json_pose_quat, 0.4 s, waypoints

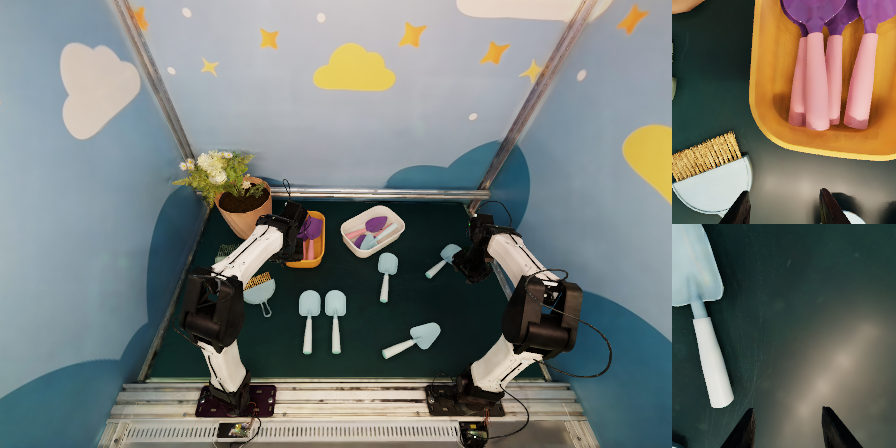R 338 -377 100, 12 -10 -99, -85 -52 -5, 44. L 386 205 122, 32 9 -94, 12 -99 -6, 43. Camera -116 70 872, 65 -3 -76, 0 -100 3
{"right": {"position": [0.338, -0.377, 0.100], "rotation": [0.013, 0.868, -0.491, 0.075], "gripper": 0.044}, "left": {"position": [0.386, 0.205, 0.122], "rotation": [0.039, -0.984, -0.052, -0.165], "gripper": 0.043}}

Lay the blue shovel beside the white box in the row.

{"right": {"position": [0.390, -0.357, 0.076], "rotation": [0.032, 0.882, -0.461, 0.088]}, "left": {"position": [0.329, 0.259, 0.144], "rotation": [-0.001, -0.986, -0.104, -0.133], "gripper": 0.044}}
